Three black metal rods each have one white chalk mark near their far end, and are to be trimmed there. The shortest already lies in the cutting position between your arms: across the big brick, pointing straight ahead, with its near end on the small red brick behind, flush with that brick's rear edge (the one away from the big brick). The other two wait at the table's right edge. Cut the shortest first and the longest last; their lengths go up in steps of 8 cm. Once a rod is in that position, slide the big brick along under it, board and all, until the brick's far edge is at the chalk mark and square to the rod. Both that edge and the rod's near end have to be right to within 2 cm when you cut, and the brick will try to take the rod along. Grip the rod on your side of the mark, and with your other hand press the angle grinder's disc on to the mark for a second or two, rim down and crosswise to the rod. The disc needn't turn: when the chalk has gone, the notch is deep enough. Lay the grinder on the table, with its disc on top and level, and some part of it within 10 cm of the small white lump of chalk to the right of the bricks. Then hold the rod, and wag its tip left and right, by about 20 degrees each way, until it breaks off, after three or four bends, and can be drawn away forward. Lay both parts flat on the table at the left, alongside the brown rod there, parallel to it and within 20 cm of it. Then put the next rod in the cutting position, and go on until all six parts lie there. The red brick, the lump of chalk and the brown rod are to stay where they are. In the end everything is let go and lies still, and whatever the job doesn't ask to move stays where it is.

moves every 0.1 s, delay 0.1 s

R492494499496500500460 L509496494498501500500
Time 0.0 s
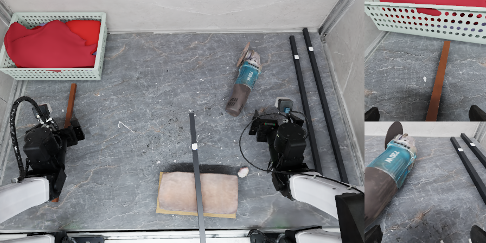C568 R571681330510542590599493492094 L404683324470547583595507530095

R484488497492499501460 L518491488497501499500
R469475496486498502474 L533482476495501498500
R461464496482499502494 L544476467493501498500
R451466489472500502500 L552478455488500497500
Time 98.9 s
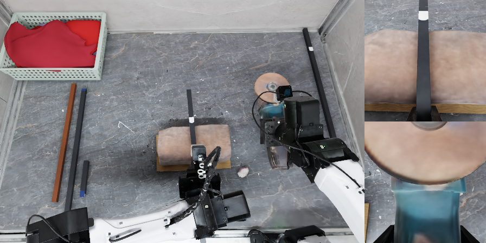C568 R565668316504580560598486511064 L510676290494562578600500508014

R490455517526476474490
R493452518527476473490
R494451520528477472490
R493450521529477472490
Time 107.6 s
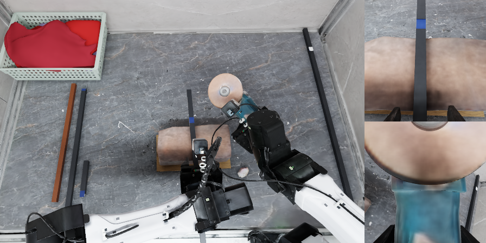C568 R551662319505564576573446541064 L511672296493566575600500509050

R522475500496539538490 L493484571483503500500
R518483500494537537490 L496491574482505500500
R514490500492535536490 L500501574481506501500
R514502500492530531490 L501515564480508503500
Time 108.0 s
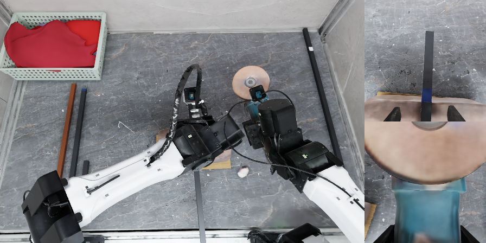C568 R558662317509576565595475517064 L507664324493576565599497514050

R515512500493525526490 L500521555480508503500
R516527504498516517490 L500528530485508503500
R514540508501509509490 L501533511489507502500
R510543509503503504490 L500527496493505502500
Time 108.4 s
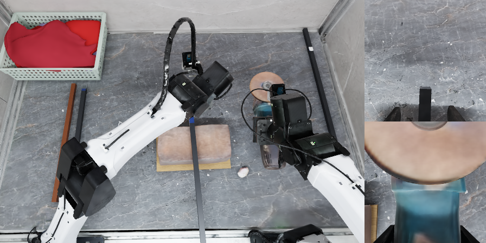C568 R564672316506583556600492500064 L505670340493584554599500511050

R506537511504501503490 L506517494496504500500
R501517515507500503490 L507510498499503499500
R498500522512501503490 L507506500
R497490524513502503490 L507506500
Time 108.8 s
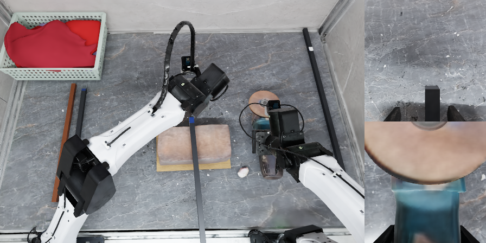C568 R566688313506587549600492502064 L504674339493586551600502509050

R498491522512503503490 L507505500
R499495515509503503490 L506503500
R500500510506503502490 L505503500
R500502506504503502490 L503503499
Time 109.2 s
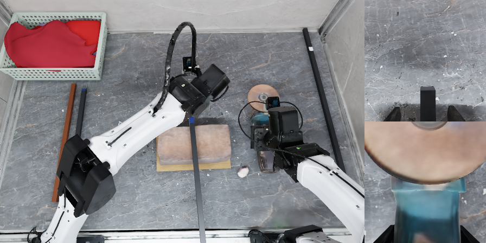C568 R565688316505583555600493502064 L506674339495586551600501508050

R500501507504503502490 L501502500
R500499508505503502490
R500499509506503502490
R500500508505503502490
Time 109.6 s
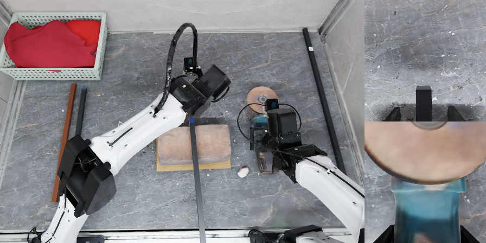C568 R565689316505583555600493502064 L506675339496586551600501507050

R500502507504503502490
R500501507504503502490
R500501506503503502490
R500501506503503502490
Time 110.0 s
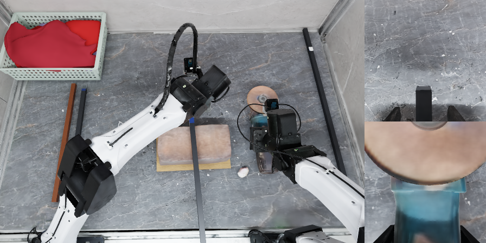C568 R565689317505583556600493502064 L506675339496586551600501507050

R500501506503503502490
R500501506503503502490
R500501506503503502490
R500501506503503502490
R500501506503503502490
R500501506503503502531
R500501506503503502531 L498500500
R500502505503503502527 L498500500500499500460
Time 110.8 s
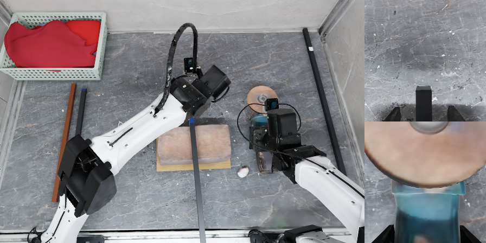C568 R564685323503576565600494501092 L506675339496586551600501507050

R503519483491503500500 L498500500500499500460
R505531471484502499500 L499499500500500500469
R505533469482502499500 L499499500500500500487
R505533469482501498500 L499499500500500500488
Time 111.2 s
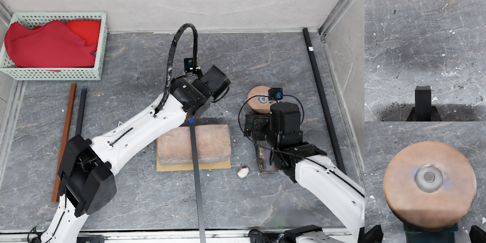C568 R564682326503571570600497499093 L506675339496586551600501507014

R504531470483500498500 L499499500500500500488
R503514470485500498500
R502496473489499498500
R500469471492499499500
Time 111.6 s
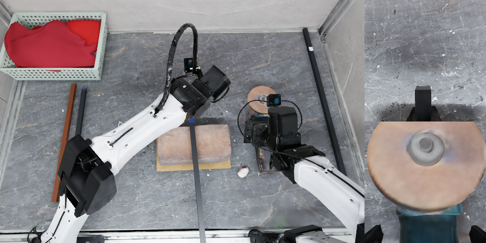C568 R565687320505579562600495499093 L506675339496586551600501507014

R499447472495500499500
R488434465496499500500
R479434456494499499500
R462458443491498499466
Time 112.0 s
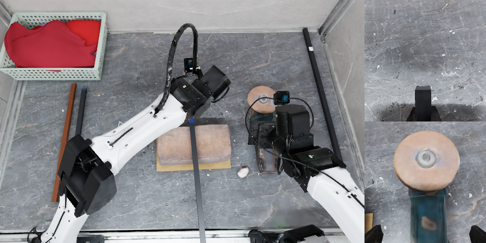C568 R561666314502576565600497500093 L506675339496586551600501507014

R452479436489499499466
R446497434488500498481
R449499438490503498500
R451495446494506498500
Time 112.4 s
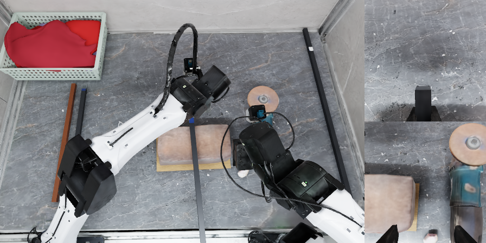C568 R538661295493581559599499513060 L506675339496586551600501507014

R451493450496508499500
R452497453498508499500
R453501455499507499500
R471521468500508498500
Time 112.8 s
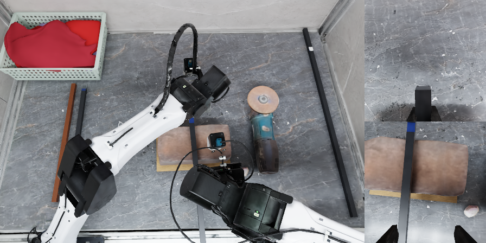C568 R515662278490583555599502515060 L506675339496586551600501507014

R486538481501508498500
R502542494502508497500
R507539499502505497500
R505520501503502498500
